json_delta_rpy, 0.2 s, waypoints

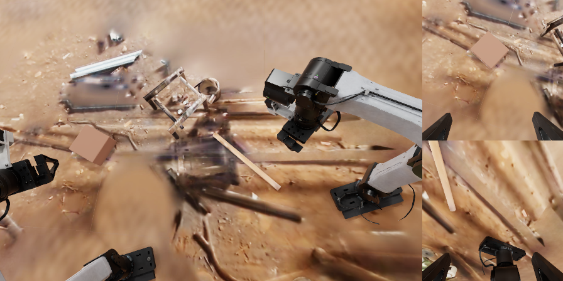R 186 -237 191, -10 -5 -99, 50 -86 -1, 94. L 281 439 310, 49 -2 -87, -3 -100 0, 94. Camera 3 -18 855, 35 3 -94, -28 -95 -14

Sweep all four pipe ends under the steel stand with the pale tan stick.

{"done": true}
